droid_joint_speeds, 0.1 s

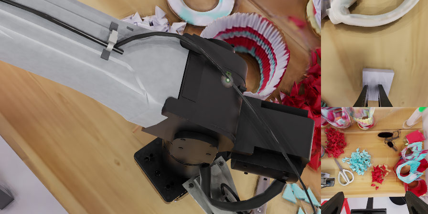R joints -13 77 98 -85 -6 -10, 270 -357 300, 44 0 -90, -3 -100 -1, 92. L joints -56 133 107 -65 0 41, 247 -58 20, 0 1 -100, -99 13 0, 17. Camera 118 -131 620, 26 24 -94, 73 -69 3

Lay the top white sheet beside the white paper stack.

[0.00, 0.00, 0.00, 0.00, 0.00, 0.00, 0.00, 0.07, -0.17, -0.25, 0.07, 0.00, 0.06, 0.83]
